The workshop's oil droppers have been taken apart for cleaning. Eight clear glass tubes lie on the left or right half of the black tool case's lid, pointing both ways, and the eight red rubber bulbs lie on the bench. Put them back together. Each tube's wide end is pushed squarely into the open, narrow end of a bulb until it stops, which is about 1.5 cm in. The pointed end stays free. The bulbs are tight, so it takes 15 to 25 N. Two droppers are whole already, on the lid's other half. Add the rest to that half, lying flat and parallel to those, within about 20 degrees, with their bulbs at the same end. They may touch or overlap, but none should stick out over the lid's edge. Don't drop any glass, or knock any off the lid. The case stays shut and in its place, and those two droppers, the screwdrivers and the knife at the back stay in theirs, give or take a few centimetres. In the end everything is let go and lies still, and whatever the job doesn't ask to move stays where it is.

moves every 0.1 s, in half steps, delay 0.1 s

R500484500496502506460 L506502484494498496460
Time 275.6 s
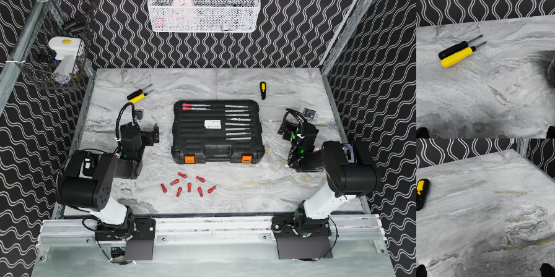C562 R597717388520540589596510474093 L442712382499538592600508498092

R500468500494504511460 L512504468489498494460
R485444505490508525460 L521508441475494490460
R471424509486512535464 L523514421462490485474
R451444508476516542473 L520528411449486482484
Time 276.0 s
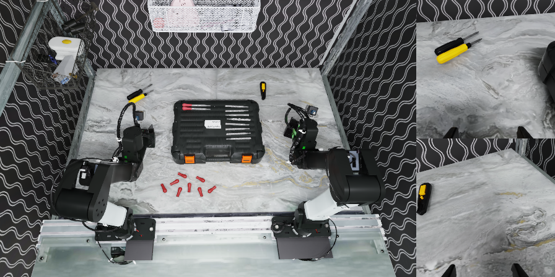C562 R596711389519543588595515472037 L445710378501542591600504497039

R440478499466520545491 L513544405441482482500
R438516489459524544500 L510550409437480483500
R444528484456528543500 L511544411437478483500
R449532486458532542500 L509538412438476485500
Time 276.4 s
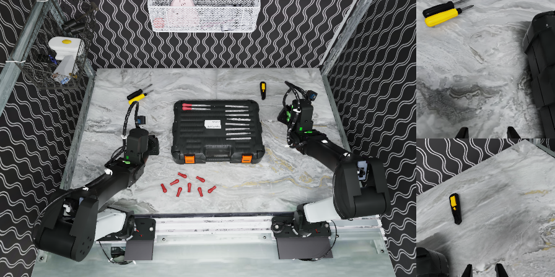C562 R585701393513553584588533466019 L450712366503561579600494501029

R451530490460534541500 L509532410439476487500
R451526490461534540500 L506526409439474489500
R449522491462536538500 L506520409440474490500
R449520491462536536500 L508514408442474490500
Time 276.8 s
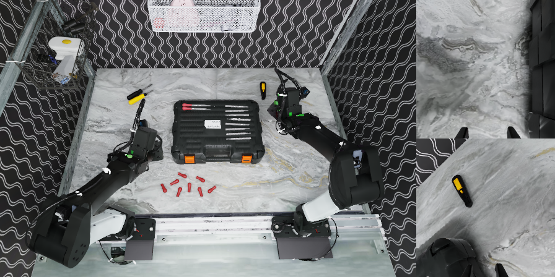C562 R575702395510569572574543449019 L454715356502580560599488512029

R447518490462538536500 L511512406440474490500
R448518487461538534500 L513516401438474491500
R446518483461538534500 L514514398439472493500
R443518482460538532500 L516514393440472495500
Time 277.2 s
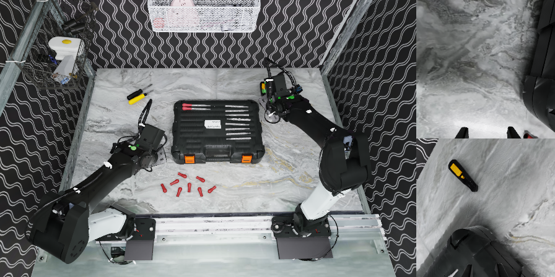C562 R565702398507580560557546432019 L457716345501592539596487526029

R443520482459538530500 L517512390438472496500
R440518484458540528500 L516516393444472498500
R438518481456540525500 L513518397447474500500
R437518479456540523500 L509518410459478502500
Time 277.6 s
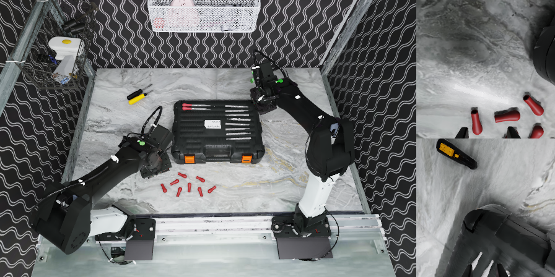C562 R554702401502588547536543417019 L462718332502599516592492538029

R442518474457536520500 L504516428468482502500
R460518470462530513500 L498510448477486502500
R469518468465526510500 L492510460480490505500
R474516468469522505500 L487510467483492506500
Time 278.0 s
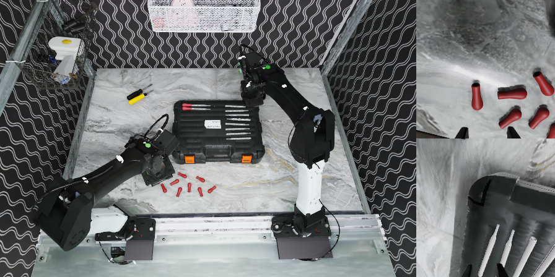C562 R545702403498593536519536409019 L464719326503600506589494544029

R474514472473518504500 L486508469486496507500
R478514473474514501500 L486506471488498508500
R485516472476512500500 L485506472488498508500
R495516471479508499500 L485506474488498508500
